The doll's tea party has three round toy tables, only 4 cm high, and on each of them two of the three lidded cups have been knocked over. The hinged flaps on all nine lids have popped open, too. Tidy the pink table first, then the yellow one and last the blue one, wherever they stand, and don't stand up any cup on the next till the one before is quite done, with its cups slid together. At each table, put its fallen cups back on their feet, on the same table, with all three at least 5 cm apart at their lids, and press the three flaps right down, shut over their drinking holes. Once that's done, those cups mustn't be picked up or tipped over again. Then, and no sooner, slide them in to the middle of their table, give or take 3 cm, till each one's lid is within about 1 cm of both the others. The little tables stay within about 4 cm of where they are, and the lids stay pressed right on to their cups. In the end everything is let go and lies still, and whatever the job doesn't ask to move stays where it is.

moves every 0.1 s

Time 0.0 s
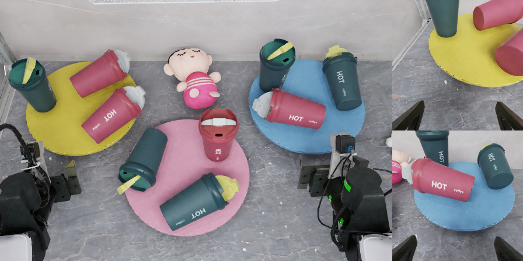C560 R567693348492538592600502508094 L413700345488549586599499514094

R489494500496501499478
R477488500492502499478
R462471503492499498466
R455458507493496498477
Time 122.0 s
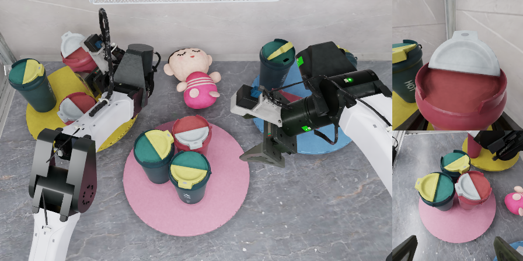C560 R519661340426567506510501600093 L427685409418519555556499583076

L504510497
L504510497499499501519
L503509497498499501519
L500509498498499501516
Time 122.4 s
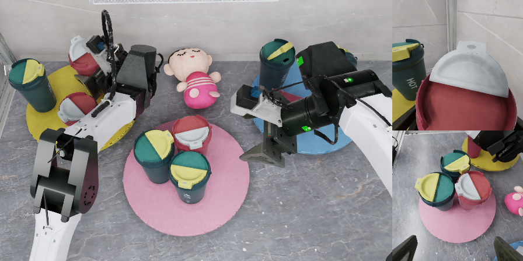C560 R519661340426567506510501600093 L429684408418517554555497584093

L499510500497500501500
L498511500496501501500
L499511501496501501500
L499511501496501500500
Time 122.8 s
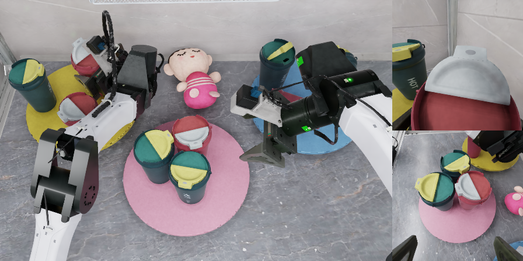C560 R519661340426567506510501600093 L429684408417517554554497584093

L499511501496501500500
L510503493497501500500
L522494486497502500500
L531485480
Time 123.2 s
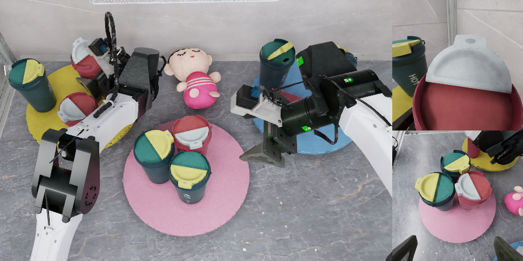C560 R519661340426567506510501600093 L431687406418518554555501584093

L527482482
L529462481498505495500
L527444481495508492500
L527431480492512488500
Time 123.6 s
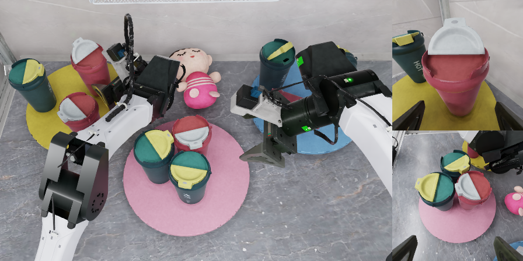C560 R519661340426567506510501600093 L441685401422525557560507579093

L527426480490515486500
L526434480487518486500
L524446480485521486500
L519458484484523487500
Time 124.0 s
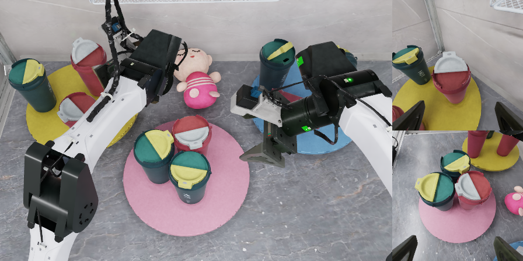C560 R519661340426567506510501600093 L448667397436541565573506568093

L515462487484525488500
L510461492486526488490
L506458495488527488490
L495459498491527488472
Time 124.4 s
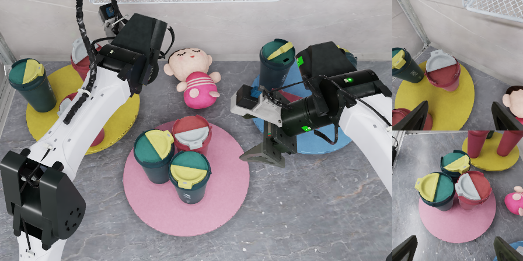C560 R519661340426567506510501600093 L451661396456558569587507549079

L490462500492528488477
L482471506495526490460
L479479512497524492466
L480484515499521493479
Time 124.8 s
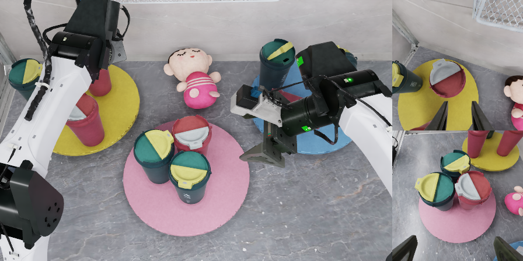C560 R519661340426567506510501600093 L441659398475568569595504531031

L486483515502518494500
L493485514504513496471
L498493513503509497471
L501497511503507498488
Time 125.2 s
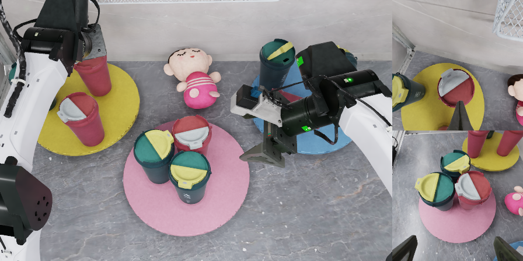C560 R519661340426567506510501600093 L435659401483570570597500523000

L500499511503505499500
L499498510503503499500
L495498510503502499500
L495500510503501499500
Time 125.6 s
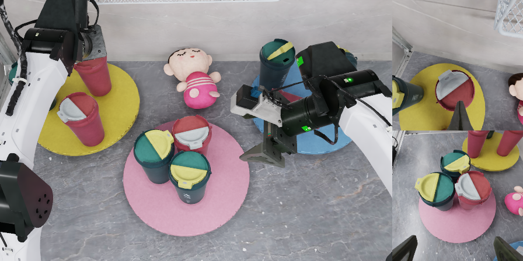C560 R519661340426567506510501600093 L435661402485571569598501521000

L495498510503501499500
L496496510504501499500
L498493508504502499500
L500491508505502499500
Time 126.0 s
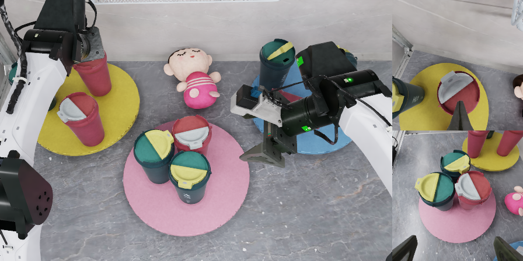C560 R519661340426567506510501600093 L433663403484571568598501522000

L501490507505502499500
L502490506504502499500
L502491505504502499500
L502491505504502499500
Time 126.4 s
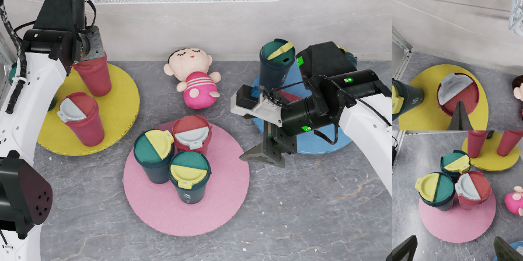C560 R519661340426567506510501600093 L433663404485570570598501521000

L502492505503501499500
L501493503
L500494502
L500497501
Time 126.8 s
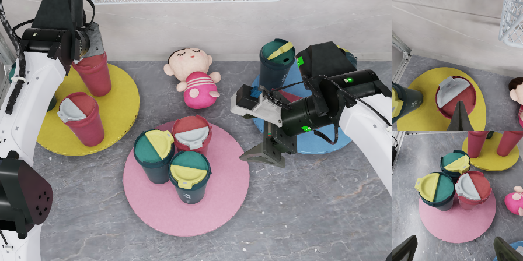C560 R519661340426567506510501600093 L433661405486568571598499520000

hold
hold
hold
L500502499
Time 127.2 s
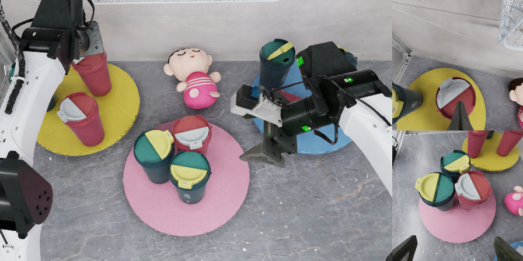C560 R519661340426567506510501600093 L433660405486568572598499520000

L500502499
L500502499
L497514502
L494526506498501500500
L491531509
L490529511
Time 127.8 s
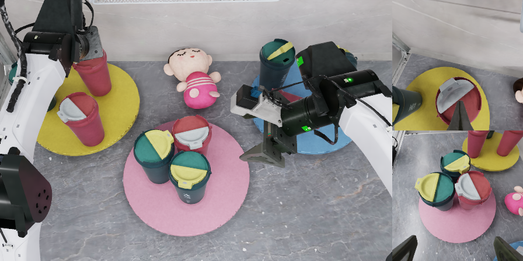C560 R519661340426567506510501600093 L431666407486570570598500520000

L490524513
L491520514
L493520512502501500500
L494520510
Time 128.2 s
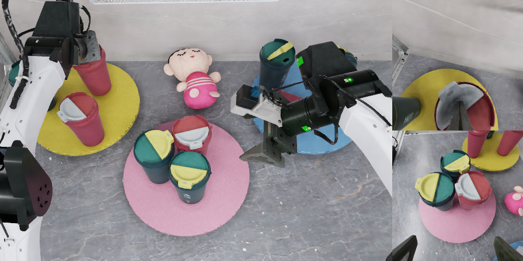C560 R519661340426567506510501600093 L428672410486570570598499520000

L496504502504500500500
L499490495506500500500
L501493490503500500500
L502497487
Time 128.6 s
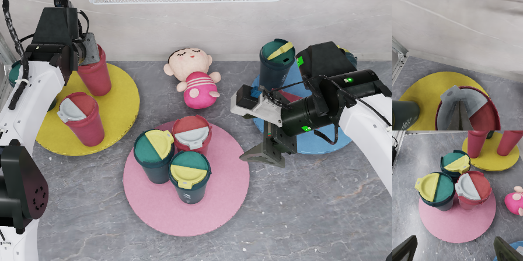C560 R519661340426567506510501600093 L427673411486567573598498520000

L501502486497500500500
L501507482493500501500
L501495495496501501500
L502483509499501500500
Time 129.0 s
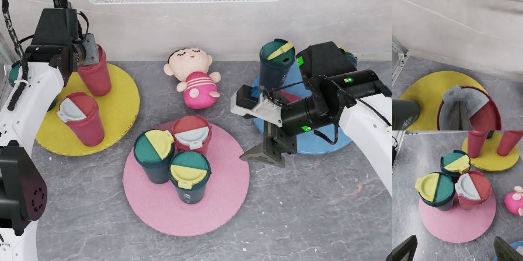C560 R519661340426567506510501600093 L427672411486567573598498520000

L498460503508503501500
L497445494516505501500
L492459471515508502500
L488451464519509502500
